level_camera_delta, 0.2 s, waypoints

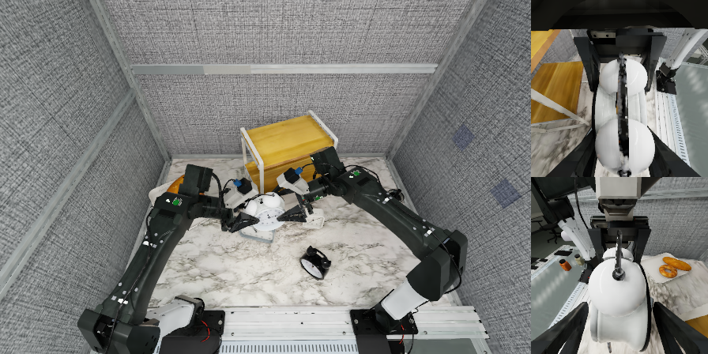R 33 568 365, -91 34 -23, -23 5 97, 83. L -37 574 347, 85 50 17, 23 -6 -97, 55. Camera 880, 0 77 64, 100 0 0

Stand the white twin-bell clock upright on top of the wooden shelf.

R500501500500500500494 L500500500500500500459
